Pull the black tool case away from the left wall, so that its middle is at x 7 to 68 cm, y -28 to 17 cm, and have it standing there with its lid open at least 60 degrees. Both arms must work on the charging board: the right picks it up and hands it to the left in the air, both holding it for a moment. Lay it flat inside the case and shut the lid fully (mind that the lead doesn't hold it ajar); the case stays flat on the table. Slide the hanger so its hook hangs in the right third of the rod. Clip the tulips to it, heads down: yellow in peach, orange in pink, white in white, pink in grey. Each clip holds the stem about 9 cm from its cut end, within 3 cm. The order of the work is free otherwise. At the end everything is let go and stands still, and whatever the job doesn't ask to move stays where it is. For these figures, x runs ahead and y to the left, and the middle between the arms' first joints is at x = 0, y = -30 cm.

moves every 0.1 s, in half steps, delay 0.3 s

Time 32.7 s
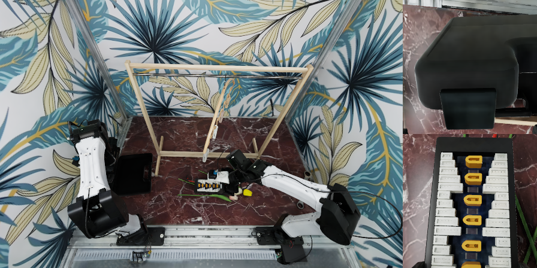C552 R527692327443582499501501600068 L415664332486599496488503599093

L569520504513590476500
L568520511515594477500
L568520520518594478500
L566518525522594480500
L566518530526594480500
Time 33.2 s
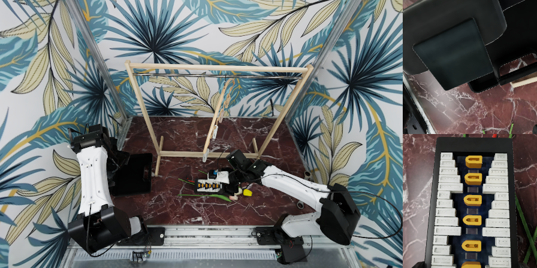C552 R527692327443582499501501600068 L425664329496600505530496595093

L565518533529594481500
L566518534531594481500
L569516535533592481500
L570516534535592481500
L571514532537592480500
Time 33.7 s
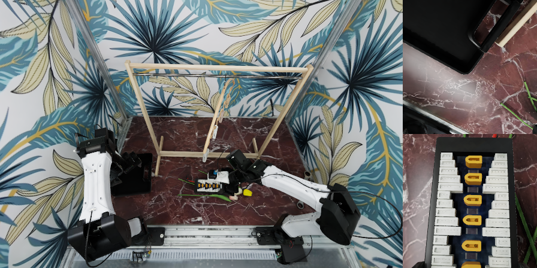C552 R527692327443582499501501600068 L435666331511598514574483565093

L574512528540590478500
L576512523540590478500
L579510517542590477500
L580508514546590475500
L581506507548588474500
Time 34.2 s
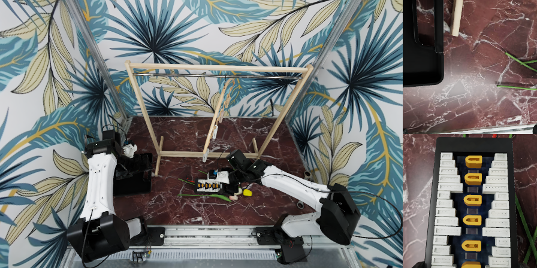C552 R527692327443582499501501600068 L446669334528594519594468516093

L581506502549586473500
L583504497550586471500
L582502495552586470500
L581502493553584467500
L581502492555582466500
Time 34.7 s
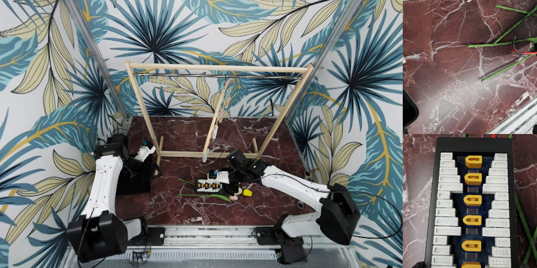C552 R527692327443582499501501600068 L458672334548586518584462461093

L580504490554580465500
L579504488555578462500
L577506489555576462500
L576506487556574459500
L577510489550564462500
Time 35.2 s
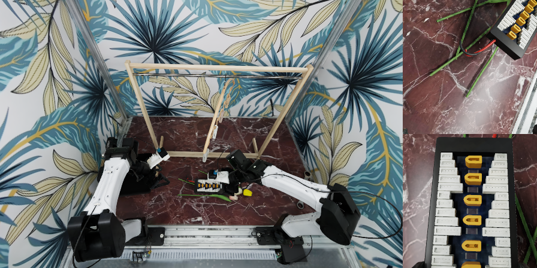C552 R527692327443582499501501600068 L470674331565575511548470418093

L577512489544554463500
L572516493532536469500
L564516500521522474500
L546510504512510479500
L532500506508504480500
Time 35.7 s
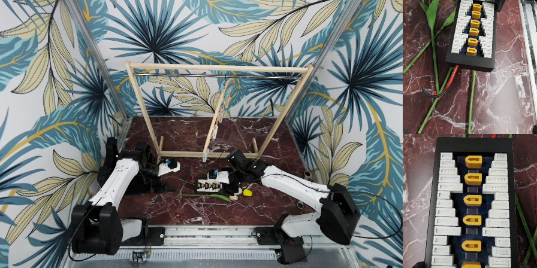C552 R527692327443582499501501600068 L483678328577564499507491401093

L521494506504500480500
L518492500500502482500
L515492495498502483500
L514492493498504483500
L514492493497504484500
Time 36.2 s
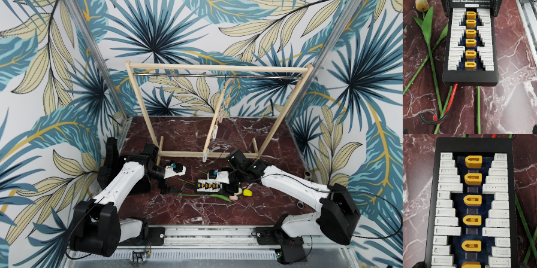C552 R527692327443582499501501600068 L488681329579561499500499400093

L513492491497504484500
L513492491497504486500
L513492491497504486500
L513492491497504486500
L513492491497504486500
L513492491497502486500
L512494492497502486500
L509494496499502489500
L508494498500502491500
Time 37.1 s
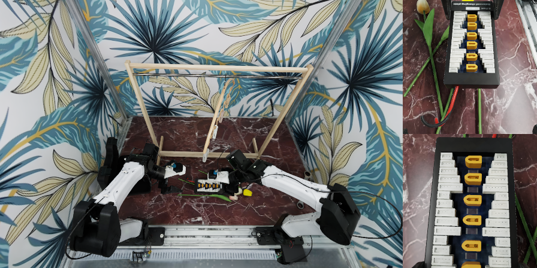C552 R527692327443582499501501600068 L489681329580560499500499400093

L505494497500502491500
L505494497498502492500
L505494497498502492500
L505496497499500494500
L505496497499500494500
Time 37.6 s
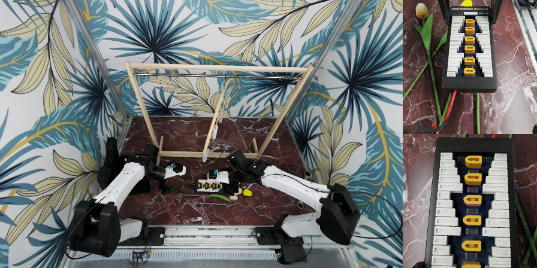C552 R527692327443582499501501600068 L489681328581558498499498400093

L504496498499500494500
L505496496499502494500
L505496496499502494500
L505496496499502494500
L505496496499502494500
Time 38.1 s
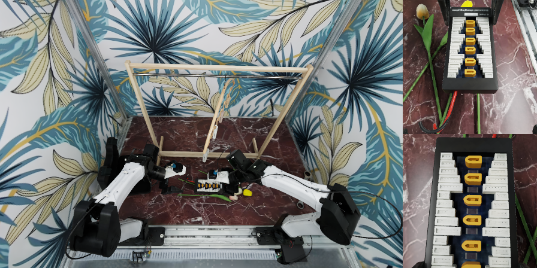C552 R527692327443582499501501600068 L489680328582558499499498400093

L505496496499500494500
L503498496
L503498496
L504496498
L504496498
L513498514502496495500
L523502529506492495500
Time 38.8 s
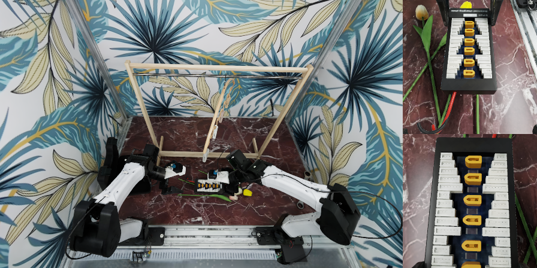C552 R527692327443582499501501600068 L490681328582557498499498400093

L544514525506492495500
L556524519505494496500
L561530510503496496500
L554528516505496497500
L541524520506494499500
L532524520504492500500
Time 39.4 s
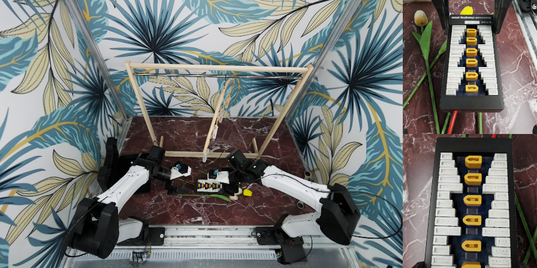C552 R527692327443582499501501600068 L497683328583555498499498400093

L526524516503494501500
L522524514
L520522513
L512516512502494504500
L510514511
